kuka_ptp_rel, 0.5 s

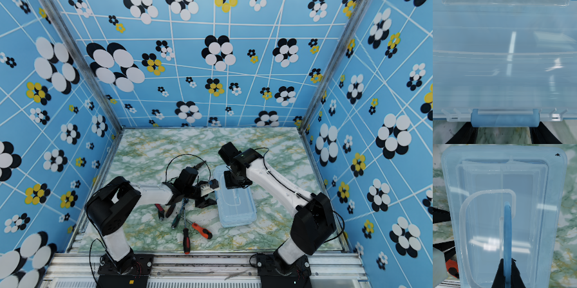R joints 36 91 80 -68 6 27, 273 -127 162, 20 3 -98, 14 -99 0, 5. L joints -40 104 47 12 32 28, 263 -36 54, 10 -79 -61, -99 -14 1, 57. Camera -114 -53 901, 63 1 -77, 1 -100 -1

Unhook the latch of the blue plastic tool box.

R: GRIP(0.0)
L: PTP_REL {A1 -0.26, A2 0.03, A3 0.01, A4 0.12, A5 -0.16, A6 0.15}
L: GRIP(33.8)
